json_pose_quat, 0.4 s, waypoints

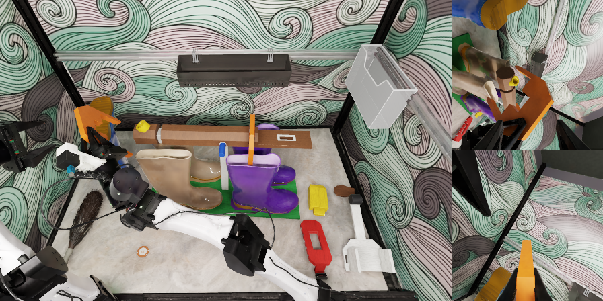R 306 283 440, 74 51 45, 28 -83 48, 14. L 287 373 456, 82 -43 -37, 45 8 89, 57. Camera -127 -56 888, 64 1 -77, 0 -100 -1
{"right": {"position": [0.306, 0.283, 0.440], "rotation": [0.013, -0.437, -0.290, -0.851], "gripper": 0.014}, "left": {"position": [0.287, 0.373, 0.456], "rotation": [0.515, 0.643, 0.523, 0.218], "gripper": 0.057}}

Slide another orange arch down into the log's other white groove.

{"right": {"position": [0.361, 0.229, 0.472], "rotation": [0.005, -0.514, -0.183, -0.838], "gripper": 0.000}, "left": {"position": [0.285, 0.372, 0.458], "rotation": [0.514, 0.644, 0.522, 0.222], "gripper": 0.058}}
